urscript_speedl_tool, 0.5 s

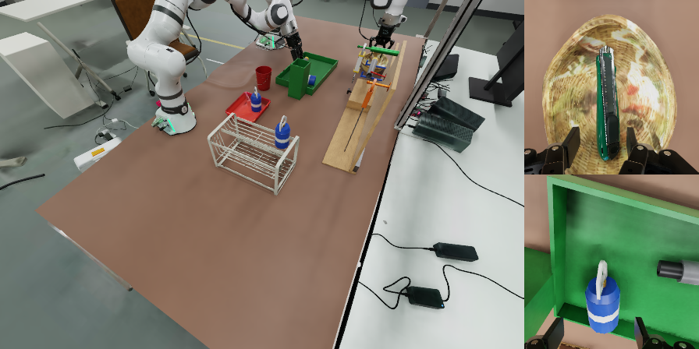R 223 647 1282, 40 86 -32, 34 19 92, 80. L 711 657 1414, -1 100 0, 89 1 -45, 54. Camera 757, -1 80 59, 100 1 0

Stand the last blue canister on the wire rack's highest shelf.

speedl(in_tool([-0.005, -0.003, 0.118, 0.01, -0.04, 0.01]), a=5) # right
rq_move(24) # right
speedl(in_tool([0.000, 0.000, 0.000, 0.00, 0.00, 0.00]), a=5) # left
rq_move(102) # left
